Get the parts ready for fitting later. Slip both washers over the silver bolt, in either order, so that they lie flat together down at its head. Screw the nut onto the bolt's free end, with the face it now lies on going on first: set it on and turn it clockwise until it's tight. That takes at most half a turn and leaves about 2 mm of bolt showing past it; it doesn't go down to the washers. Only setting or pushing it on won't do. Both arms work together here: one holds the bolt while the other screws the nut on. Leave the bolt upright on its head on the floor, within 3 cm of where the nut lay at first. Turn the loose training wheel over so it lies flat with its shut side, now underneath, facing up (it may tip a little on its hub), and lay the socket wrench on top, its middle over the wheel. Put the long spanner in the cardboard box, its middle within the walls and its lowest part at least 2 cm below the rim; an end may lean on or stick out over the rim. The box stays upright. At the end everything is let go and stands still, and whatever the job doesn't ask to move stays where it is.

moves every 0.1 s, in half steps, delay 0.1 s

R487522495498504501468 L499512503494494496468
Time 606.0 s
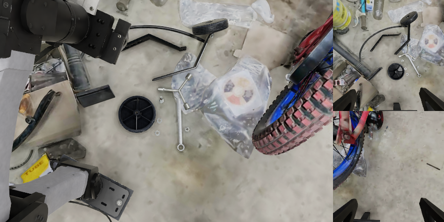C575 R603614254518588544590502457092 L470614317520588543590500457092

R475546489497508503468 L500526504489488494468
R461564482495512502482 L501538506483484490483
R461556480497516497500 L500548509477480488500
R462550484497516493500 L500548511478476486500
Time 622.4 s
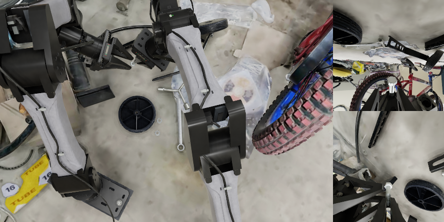C575 R478682334447584506575550456007 L474684333582555484517504599027

L523490507505498496500
L525490507505498496500
L522486506505500496500
L521482508504500494493
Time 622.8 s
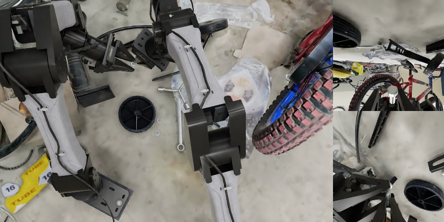C575 R478682334447584506575550456007 L476687332581556485516504599027

L521478508504500494493
L518476507504500494500
L519476504504500494500
L519474503504500494500
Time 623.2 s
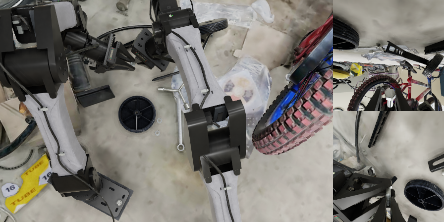C575 R478682334447585506575550456007 L476688333581556486515504599021

L519474504504502494500
L518470505504502494500
L518470505504502494500
L517470503504502494500
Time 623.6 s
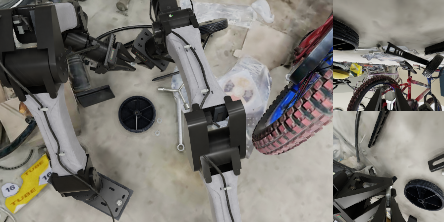C575 R478682334447585506575550456007 L477688333581556486515504599021

L513472505504500494500
L506478504501498493500
L503486503499498494500
L501492502
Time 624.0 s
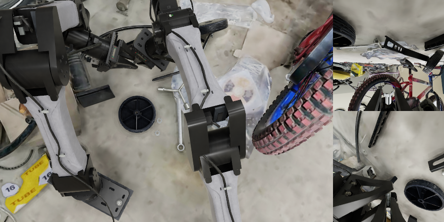C575 R478681334447585506575550456007 L479686333582556486516501599021

L501496502
hold
hold
hold
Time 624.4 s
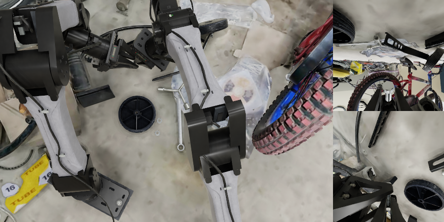C575 R478681334447585506575550456007 L479684333583554486515502599021

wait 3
L496504500
L491504500
L493504499
L495506498
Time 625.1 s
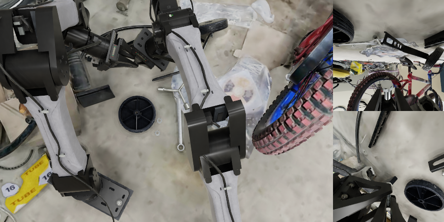C575 R478681334447584506575550457007 L479684334583554487515501599021

L495508498
L495508498
L495508498
L495508498
L495508498
L495508498
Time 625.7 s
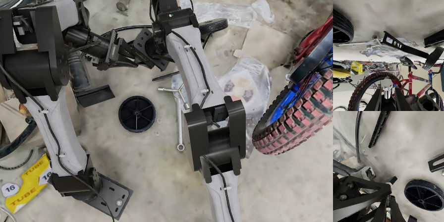C575 R478681334447585506575550457007 L479684334583554487516500599021

L497508497
L498508496
L499508498
L499508498
L499506498
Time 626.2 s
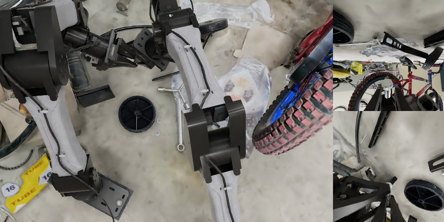C575 R478681334447585506575550457007 L479684334583554487516500599021

hold
hold
hold
L499500498498500501480
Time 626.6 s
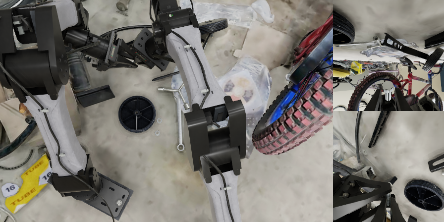C575 R478681334447585506575550457007 L479684334583554486516501599021

L499500498498500501480
L500500500498500501493
L500500500498500501494
L502500499498500501494
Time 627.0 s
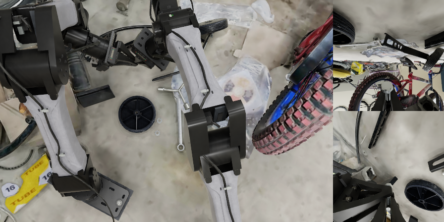C575 R478681334447585506574550455007 L478685334583554486516501599008

L501500497498500501494
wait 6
R499500498500498500520
R498500496500498500520
R498500496498500501516
L503498501
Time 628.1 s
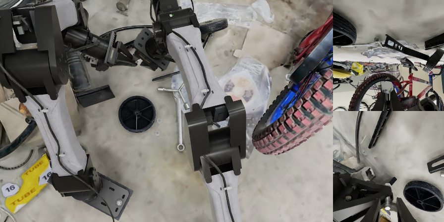C575 R479682334447585507576550458025 L478685333582555486516502599007

L503498501
L503498501
L503498501
L503498501
R512480497 L503498501
R524458496 L501498502
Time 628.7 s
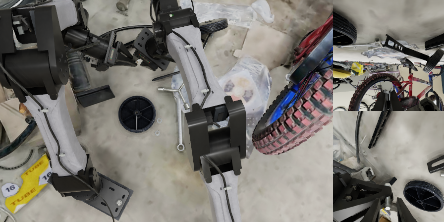C575 R479682334447585507575550457025 L478685333582555485516502599007

R527464466496506491500 L493502503
R532468440495512478500 L485506506
R527474442497512477500 L485508506
R531486441498514470500 L484508514506500499495
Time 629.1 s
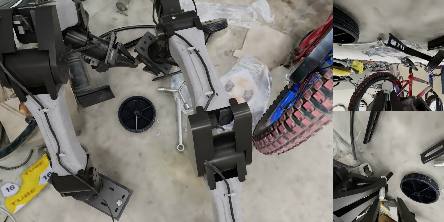C575 R482679328450587504575546453026 L478685332583554484516505599007

R527506438498514466500 L488502512509500500495
R524516437496512467500 L493500510507502501495
R523516444501512467500 L494502507506502499495
R526516451506514469500 L492502508507502501495
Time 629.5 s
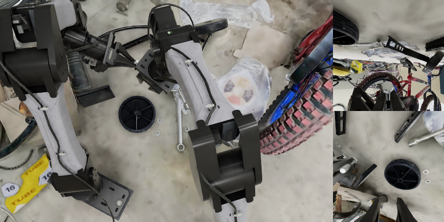C575 R485681315463593499578531446026 L477686333583554485515504599007

R534520448506514469500 L494502507506502499495
R533524446506514469500 L495502504
R533528451506514469500 L497502503
R533530451507514471500
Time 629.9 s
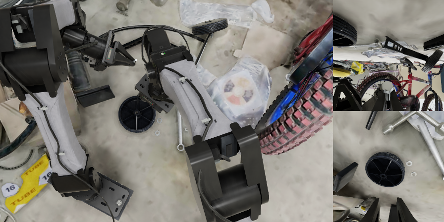C575 R488685305474596497579520442026 L476686334583554486516502599007

R533532451507512471500
R534534448507512471500
R533532451507512471500
R530544458508512474500
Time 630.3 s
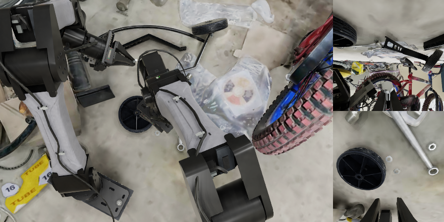C575 R492692294485599496578509438026 L476686334583554486516501599007

R527552468509510476500
R524554476508508479500
R516552497511506484500
R507550512510504489500
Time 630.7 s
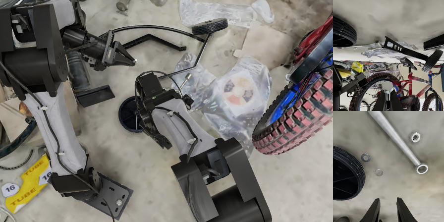C575 R495700284495600495575500434026 L476686334583554486516501599007

R506544515509502490500
R507548510503502488500
R505546507501500488500
R505542507500500489500
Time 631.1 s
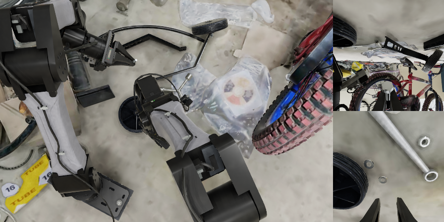C575 R494704286495600498574503433026 L476686334583554486516501599007

R502536510501500488500
R500528515502500490500
R496524519505500491500
R496522521505500491500
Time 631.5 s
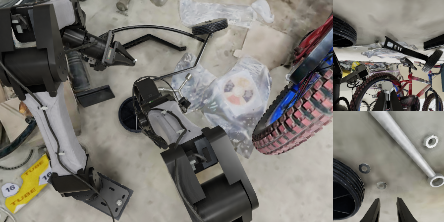C575 R493708286496600497574501433026 L476686334583554486516501599007

R497522519505498491500
R502520514502498490500
R505518511502498490500
R506516508502500490500
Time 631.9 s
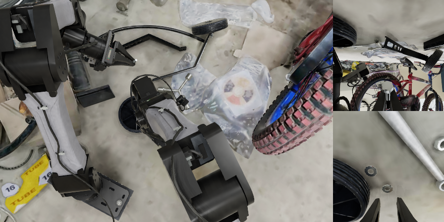C575 R492709288495600497574502433026 L476686334583554486516501599007

R509516505502500490500
R509514505502500490500
R509514505502498490500
R507512506502498490500
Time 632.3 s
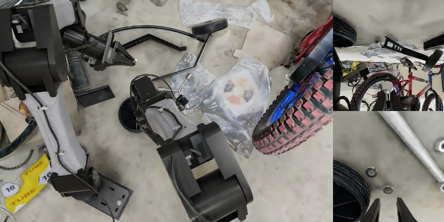C575 R492710288496600498574502433026 L476686334583554486516501599007

R504508505501500493500
R502502505
hold
hold
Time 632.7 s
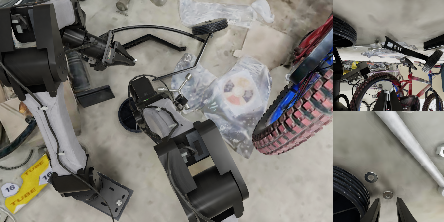C575 R493711289500600499574499433026 L476686334583554486516501599007

R503500497
R502500495
R502500495
R502500495
R502500495
R502502495
R502502495
R499502494 L500500500500500500505
R499504492
R499510494
R499518494
R500524496
R501526497
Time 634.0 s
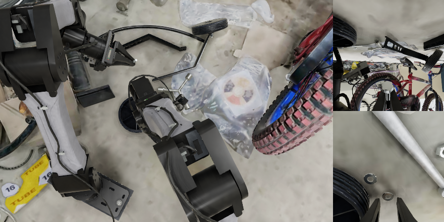C575 R493712289500600499574499433026 L476686334583554486516501599007

R498522501
R497516503
R497516503
R497514503
R497512503
R497510503
R497512503503498503495
R497512503503498503495
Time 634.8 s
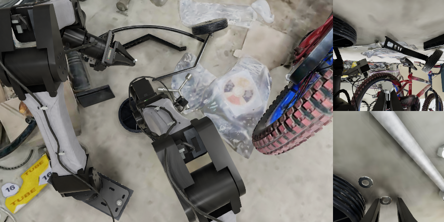C575 R493714288501600497574497433025 L476686334583554486516501599007

R497512503503498503490
R498510501501498502490
R499510498501498502491
R500510496501500502492
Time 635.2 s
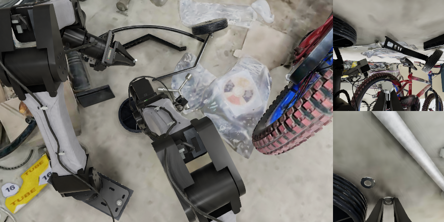C575 R493714289501600498574498433016 L476686334583554486516501599007

R500510496501500502495
R500510496501500502495
R501486497501498502505 L504492498
R501462497 L510486498
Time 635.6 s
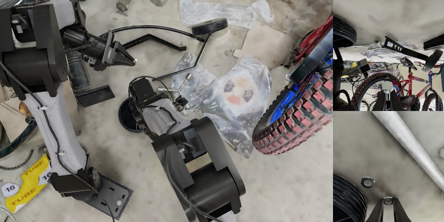C575 R493714289501600498574498433016 L476686334583554486516501599007

R498436510504494505500 L510486498
R493410525508490508500 L508486499
R491390535511486510500 L506486499
R483382551515482515500 L506486499
R483386560516478517500 L508486499
R485394561515476520500 L508486499
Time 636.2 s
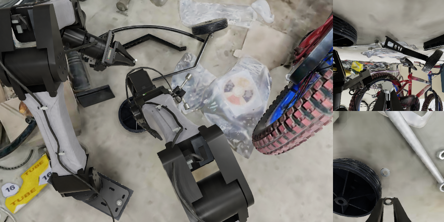C575 R491705293498600503577503437016 L476686334583554485516502599007

R485396561515474520500 L506486499
R483394560516472521500 L504488500
R478392560517470523500 L504488500
R476392565520468526500 L504488500
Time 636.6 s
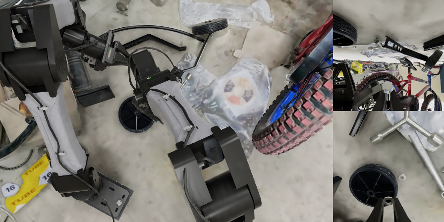C575 R489694304491599511583514446016 L476685334583554486516502599007

R475394568521466528500 L504492498
R479408555519470524500 L501498497
R477416561522468525500
R477428561520464526500 L500502496
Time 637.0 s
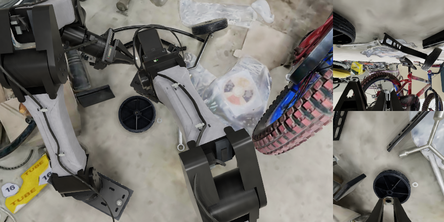C575 R487684315480596518587526459016 L477684334583554486516501599007

R478438549517470523500 L501502497
R481456550517470523500
R481474541514470522500
R476478545517470523500
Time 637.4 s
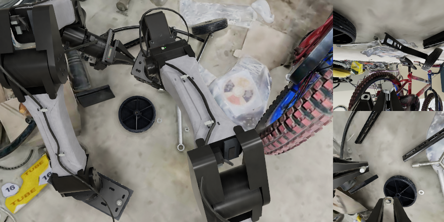C575 R485678322470593522589536472016 L477684334583554486516501599007

R479474542515476520500
R478466545520480520500
R476460545520480520500
R478462545520482520500
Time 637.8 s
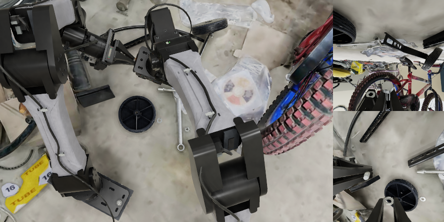C575 R484679325464591521589540479016 L477684334583554486516501599007

R481464546520484520500
R484466542519484518500
R484466542519484518500
R483464545519484518500
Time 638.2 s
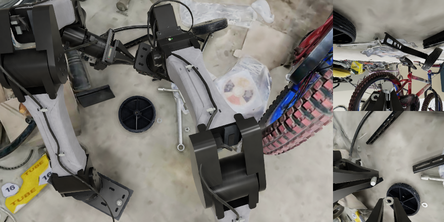C575 R483679328459589522588544486016 L477684334583554486516501599007

R485464540519486518500
R486466532516490517500
R487466525515492513500
R487468525514492511500
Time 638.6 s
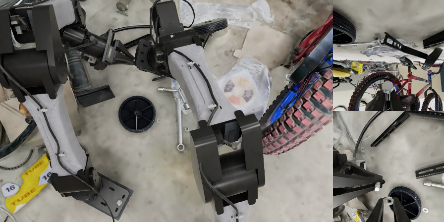C575 R483679331456587523588547490016 L477684334583554486516501599007

R488468523514494511500
R488468523512494512500
R490470522511494510500
R495476518510496507500
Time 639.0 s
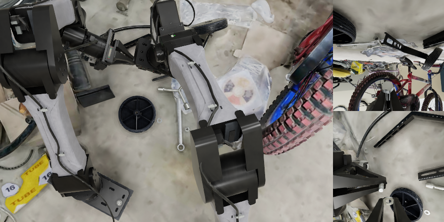C575 R482677332453585524586550493016 L477684334583554486516501599007

R496486511506498504500
hold
hold
hold
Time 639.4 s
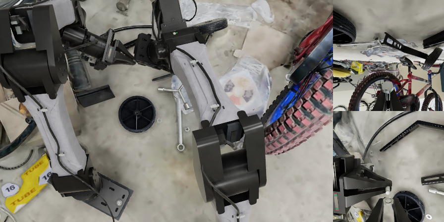C575 R481675334450583527585552496016 L477684334583554486516501599007

hold
L508498499
L515494500
L517492499
L512488503
L505486507
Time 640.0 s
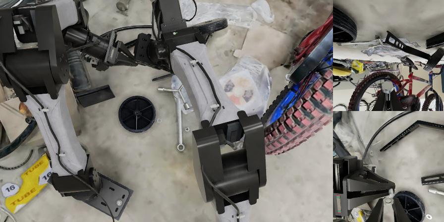C575 R481675334450583527585552496016 L479684333583554484517503599007

L501482508505496502500
L500480509505498502500
L500478511507498501500
L500478511507498501500
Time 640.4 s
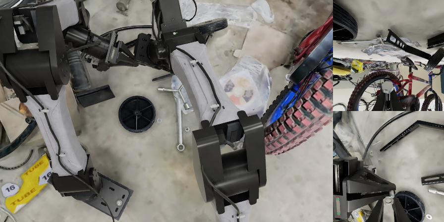C575 R481675334450583527585552496016 L479683333583553484516504599007

L500476511507498501500
L500472511507498501500
L500476511
L501478508
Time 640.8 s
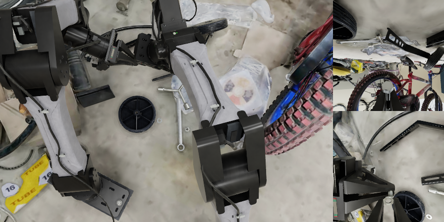C575 R481675334450583527585552496016 L479682333583554485516503599007

L501482508
L501482508
L501482508
L501482508
L501484506
L501490506
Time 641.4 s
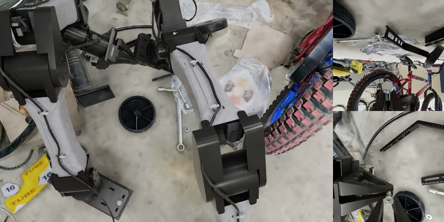C575 R481675334450583527585552496016 L479681333583554486515503599007

L502496504
hold
hold
hold
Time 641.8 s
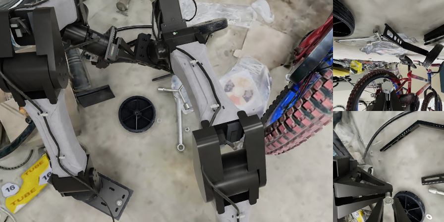C575 R481675334450583527585553496016 L479680334583554486515502599007

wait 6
R501500497512478493500
R501500497526456484500 L502500504
R501500497537440479500 L502502505
R501500497541430475500 L503502507
R501500497545424473500 L503502507
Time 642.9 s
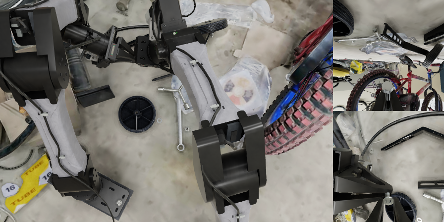C575 R481675334451583527587547516016 L480680334583554486515502599007

R500500496547420473500 L501502506
R499500494547418473500 L500502504
R499500494549416472500 L502502504
R499500494547418473500
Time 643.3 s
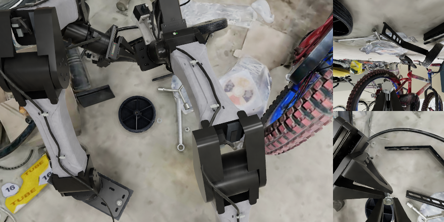C575 R481675334451583528579529554016 L480680334583555486515501599007

R499500494547418473500 L503500501
R499500494547418473500 L502500499
R499500494547418473500 L502498499
R499498494535440480500
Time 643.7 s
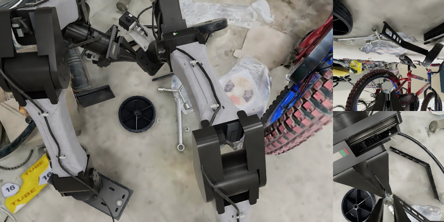C575 R481675335451583528555504584016 L480679334583554486515502599007

R499498494520460487500
R499498492510478493500
R499498494505486498500
R499498494502492499500
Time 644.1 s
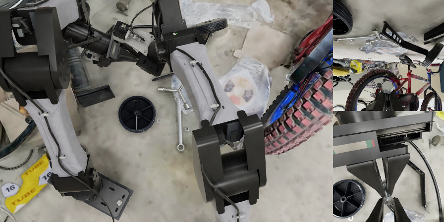C575 R481675335451583528538492592016 L480679334583554486515502599007

R499498494502494499500
R499498492
R499498492
R499498494
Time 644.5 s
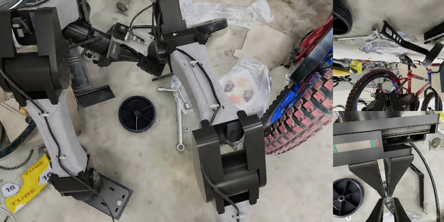C575 R481675334451583528536490593016 L481679334583554486515502599007

R499496494
R499498494
R499498494
R498498496
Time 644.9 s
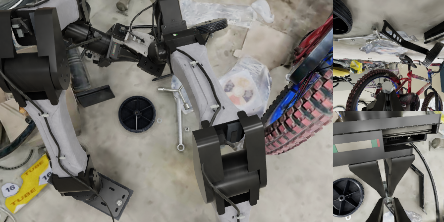C575 R481675334451583528535489593016 L481679334583554486515502599007

R498498496
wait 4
R497496499
hold
hold
hold
R500496500478536514519
R500496500455572527519
R498496501437602536512
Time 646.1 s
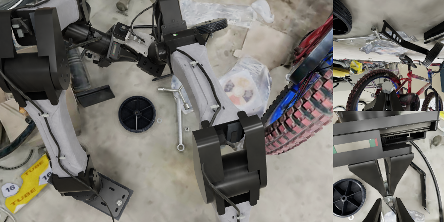C575 R482676333451583527542495591027 L481679334583555487515501599007

R496494506431618542500 L500500496
R496492511428626545500 L500500496
R497490512426630546500 L500500496
R496490515426632546500 L500500496
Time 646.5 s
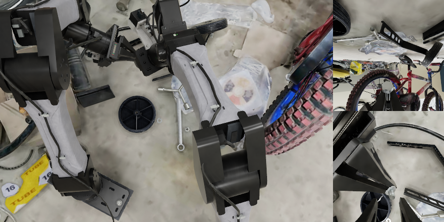C575 R482676332452584524580531551033 L481679335583555487515500599007

R496490515424634547500 L502500495
R497490517426634546500 L500500496
R496490519426634546500 L500500496
R508470514449598533500 L500500496
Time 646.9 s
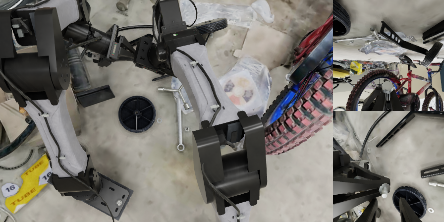C575 R482676331451584523582554479033 L481679335583555487515500599007

R521450508470562522500 L500500496
R525454491483546505500 L482524495
R529464481485542496500 L465548496
R522486481490534491500 L465552496
